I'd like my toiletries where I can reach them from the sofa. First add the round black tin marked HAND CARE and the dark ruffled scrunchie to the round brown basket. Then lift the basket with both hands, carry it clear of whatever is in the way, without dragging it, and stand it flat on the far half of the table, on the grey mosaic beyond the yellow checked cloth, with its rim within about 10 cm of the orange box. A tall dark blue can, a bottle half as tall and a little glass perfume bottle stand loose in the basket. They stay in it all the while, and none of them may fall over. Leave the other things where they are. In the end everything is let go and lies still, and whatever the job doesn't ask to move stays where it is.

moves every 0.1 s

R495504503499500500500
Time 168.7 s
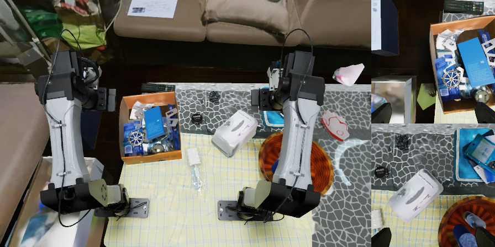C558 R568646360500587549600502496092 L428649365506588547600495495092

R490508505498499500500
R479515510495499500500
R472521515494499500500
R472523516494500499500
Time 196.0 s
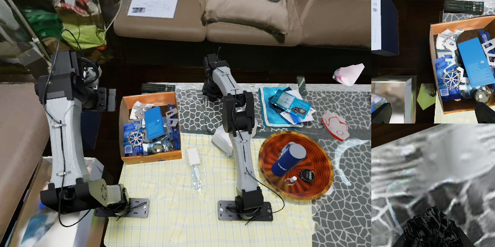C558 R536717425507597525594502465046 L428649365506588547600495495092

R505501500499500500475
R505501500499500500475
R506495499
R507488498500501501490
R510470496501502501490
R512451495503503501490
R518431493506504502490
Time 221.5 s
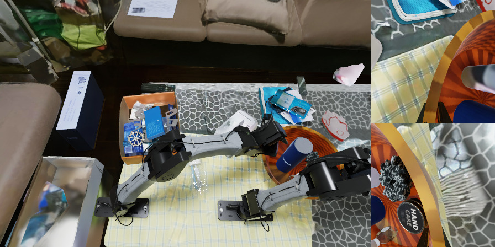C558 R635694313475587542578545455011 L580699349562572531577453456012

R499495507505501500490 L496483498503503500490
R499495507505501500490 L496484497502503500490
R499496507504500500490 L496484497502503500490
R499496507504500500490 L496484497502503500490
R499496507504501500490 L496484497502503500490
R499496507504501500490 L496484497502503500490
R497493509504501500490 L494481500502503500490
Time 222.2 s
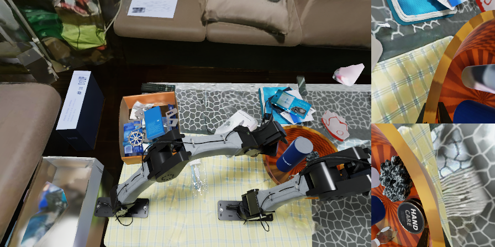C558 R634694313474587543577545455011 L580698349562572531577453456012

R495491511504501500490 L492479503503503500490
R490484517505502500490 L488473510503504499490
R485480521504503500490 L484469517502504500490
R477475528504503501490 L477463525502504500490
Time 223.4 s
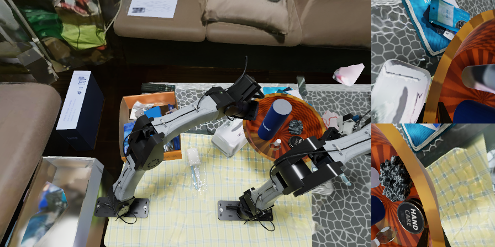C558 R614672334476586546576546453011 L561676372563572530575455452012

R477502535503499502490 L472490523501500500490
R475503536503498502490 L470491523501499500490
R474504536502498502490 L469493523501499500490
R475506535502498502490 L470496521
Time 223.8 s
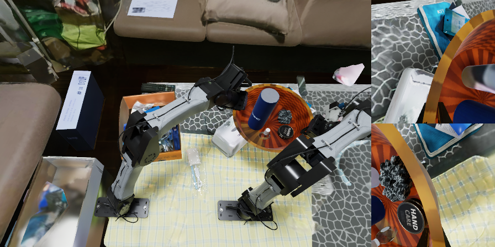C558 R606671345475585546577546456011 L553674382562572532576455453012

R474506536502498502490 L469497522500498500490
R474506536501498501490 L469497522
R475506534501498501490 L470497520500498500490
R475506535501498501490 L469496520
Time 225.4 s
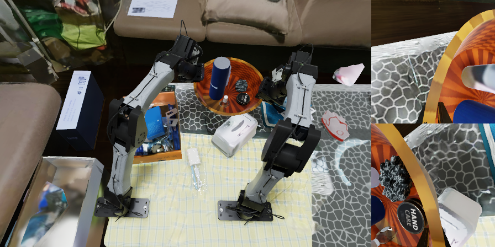C558 R573672387468585541581548466011 L515674417556573540583456464011

R483516546502499498490 L480508534
R486515542 L483507531501500497490
R487521542 L485514531501501497490
R489526542 L487518532501501497490
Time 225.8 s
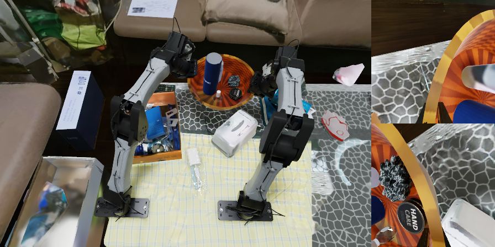C558 R568675396467585541581547467011 L510677425555573540583456465011

R493523536502501498490 L491515527501501497490
R494526533 L493519525501502497490
R495525531502502498490 L495518524501503497490
R495524532503502498490 L495516525502503497490
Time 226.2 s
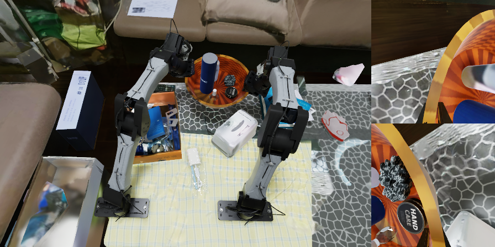C558 R565683404467585540581547466011 L507685433556573539583456465011

R496525527503502498490 L496517521501503497490
R497524521502503498490 L497515516501503497490
R499522517502503498490 L499513512501503497490
R499523515502503499490 L500514510501503498490
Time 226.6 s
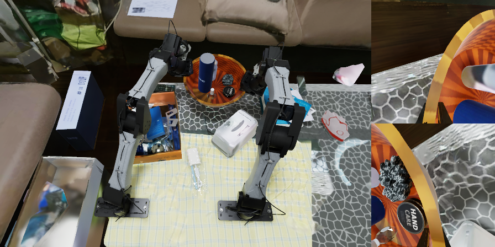C558 R563686407469585542581547465011 L506688437557572539582456463011

R500524513501503499490 L500516508500503498490
R501524512 L501515507499503498490
R501524511 L501515506499503498490
R500524510500503499490 L501515506499504498490
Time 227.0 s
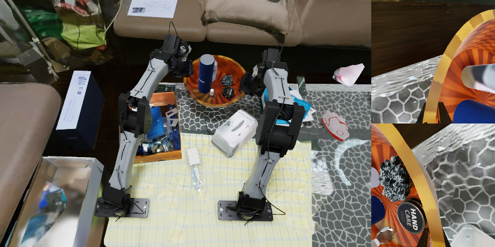C558 R563688408469585542581547464011 L506691438557572539581456462011

R500525509500503499490 L500516505499504498490
R500522510 L500513505499503498490
R500519510 L500510504500503498490
R501516510 L500507504500502498490
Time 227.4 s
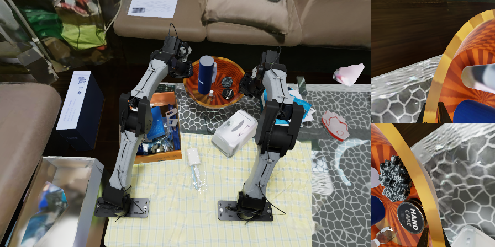C558 R563690408469585542580547463011 L506693439557573538581456462011

R501516510 L500507503500502498490
R501516510 L500507503500502498490
R501516510 L500507503500502498490
R501516510 L500507503500502498490
R501516510 L500507503500502498490
R501515507 L500507500499502498490
R502515506 L502507500498502498490
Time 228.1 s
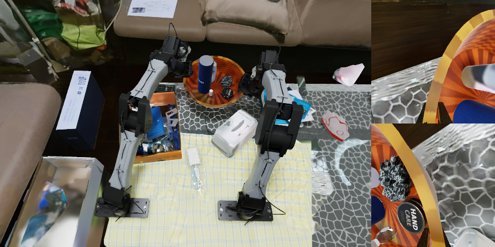C558 R563690409470585543580547464011 L506693440557572539581456461011

R502515506 L502507500498502498490
R502515506 L502507500499502498490
R503513507 L502505500499502498490
R503512507 L501504500499502498490
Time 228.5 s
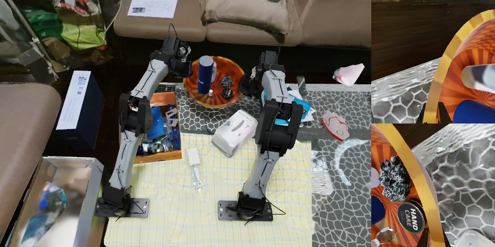C558 R563691409469585543580547464011 L506693440557572539581456461011

R503511505 L502504499498502498490
R503511504 L503504498498502498490
R503510504 L503503499499502497490
R504509505 L503502499499502497490
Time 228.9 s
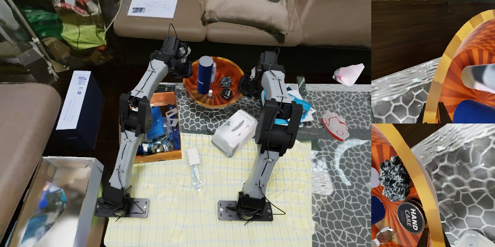C558 R562692409469585543580548464011 L505694440557573538581456462011

R504509505 L503502499499502497490
R504509505 L503502498499502497490
R503509505 L503502498499502497490
R503509504 L503503498499502497490
R503508504 L503502498499502498490
R504508504 L503501498499502498490
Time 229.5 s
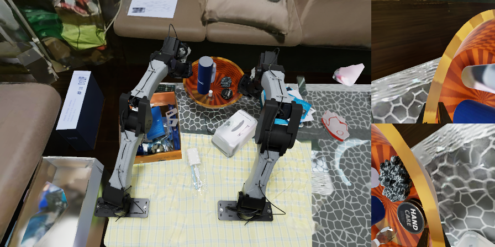C558 R563692409469585543580547464011 L506695440557572538581456462011

R504507504 L503500498499502498490
R503507504 L503500498499502498490
R503511504 L503504498499502498490
R503514504 L503507498498502498490
R503524504499501499490 L502517497497502498490
R503531503497501499490 L503526497496502498490
R503539502496501499490 L503535495495502498490
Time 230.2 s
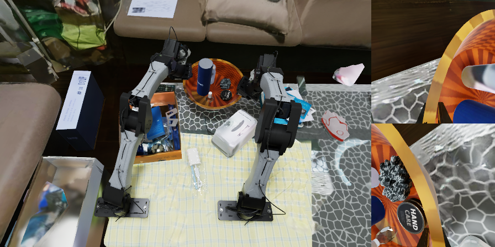C558 R562697410468585542580548464011 L505699441557573538582457462011

R502541501496501499490 L503537495495502498490
R503538501497501499490 L503532494495502498490
R503533500497501499490 L504527494496502498490
R503528501 L504523495497502497490
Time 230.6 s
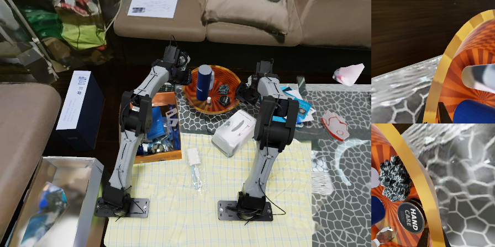C558 R562706410467586540580548463011 L505708440556575537582457463011

R503526501 L505521495497502497490
R503524500 L505518495497502497490
R503522500 L505517495497502497490
R503518500 L505513495497502497490
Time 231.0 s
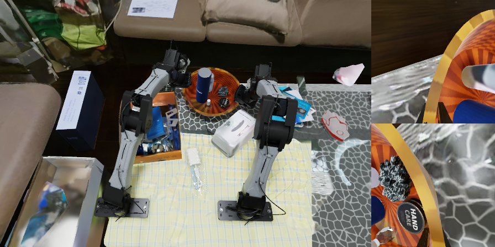C558 R562710410467586540579548463011 L505712440556575537582457463011

R503515500 L505510495497502497490
R503512500498501498508 L505508495497502497508
R503509500498501497500 L505506495497503496500
R502506500498502496514 L504505495497503495514
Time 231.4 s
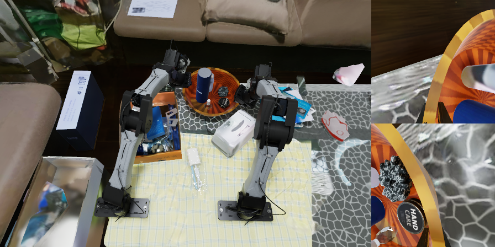C558 R562710410467585540579548463014 L504712440556574536582457462014

R503503500498502496509 L504503496497503495509
R506503500498503495517 L505503496496502495517
R507504500498503494512 L505504496496499496512
R508506499498503494507 L504504498496498497507
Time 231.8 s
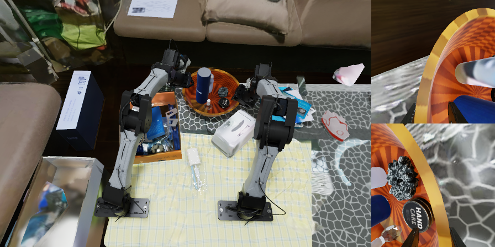C558 R561709410465584541579550464033 L505711439560573533579455458033

R508506499498503493500 L502505499496497498500
R508506498497503493500 L502505500496497498500
R509506498497503493500 L502505500496496498500
R510500497498503493500 L499500499496496498500
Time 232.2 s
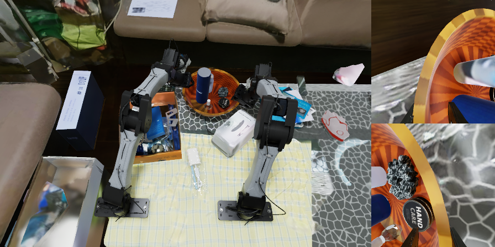C558 R561709410465585540579550463033 L505710439560573533578455458034

R512495495498503493500 L495497496496496498500
R516480491498503493500 L489484492496496498500
R520466489500503493500 L482471488497496498500
R522454490504503492506 L477456484500495497507
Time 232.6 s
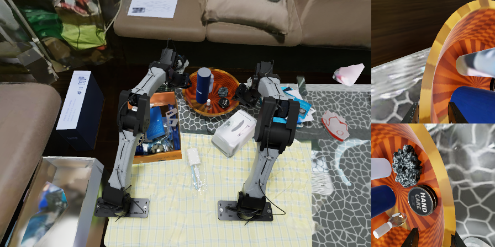C558 R561702406464586537578549462035 L502709436559575530579454460035

R527449489505504491506 L475443485503494496507
R528448489507505490506 L476439484505494495506
R527450488507505489500 L478442483505493494500
R525465489505505490500 L483460486503494495500
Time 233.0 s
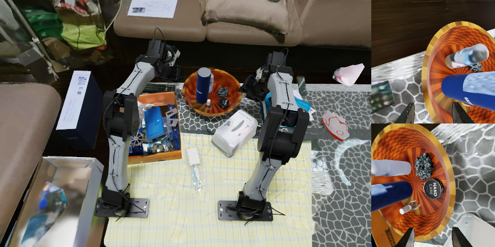C558 R565683401467583546578551464042 L493690432560570538579455458042

R522478492503505490500 L488473489501494495500
R519494495500504491500 L494489493498495496500
R517503497498504492500 L498498494497496497500
R517506498497504492500 L499500496497496497500
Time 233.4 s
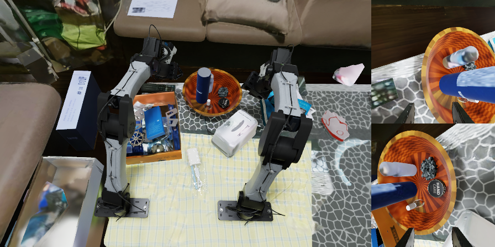C558 R566678400468581549578552465042 L491685431561568540579455458042

R517506498497504492500 L499499496497496497500
R517506499498504492500 L499496497497496497500
R517507499498504492500 L499495497497496497500
R516507499498504492500 L499495497498496497500
R516507499498504492500 L499495497498496497500
R516507499498504492500 L499496497497496497500
R516507499498504492500 L499495497497496497500
R516507499498504492500 L499495497498496497500
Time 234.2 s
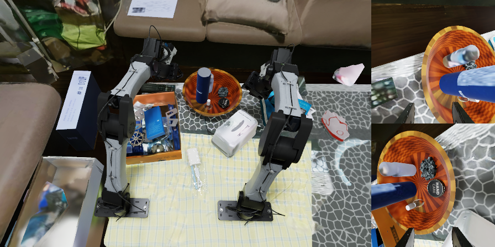C558 R566678400469582549578551464042 L491686431561568540579455458042

R515507499498503492500 L499495498498496497500
R513506499498503493500 L499495497497496497500
R509505499498502495500 L499495497497496497500
R507505499498502496500 L499495498498496497500
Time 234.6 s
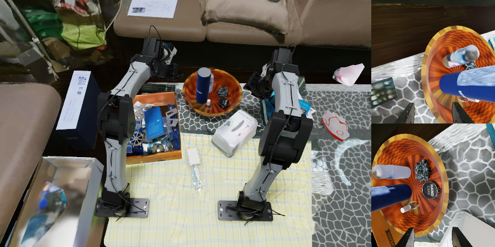C558 R568678400473583549579548463042 L491686431561568540579455458042

R506504499499501496500 L499495498498496497500
R506504499499501497500 L499495497497496497500
R505504499498501497500 L499495497497496497500
R505504499498501497500 L499495498498496497500
R505504499499501497500 L499496498498496497500
R505504499499501497500 L499496497497496497500
R505504499498501497500 L499496497497496497500
R505504499498501497500 L499495498498496497500
R505504499499501497500 L498495498498495497500
R505504499499501497500 L498496498497495497500
R505504499498501497500 L498496497497495497500
R505504499498501497500 L498496497497496497500
R505504499498501497500 L498496497497496497500
R505504499498501497500 L498496498497495497500
R505504499498501497500 L499496497497495498500
R505504500499501497500 L499496497497495498500
R505504500499501497500 L499496497497496498500
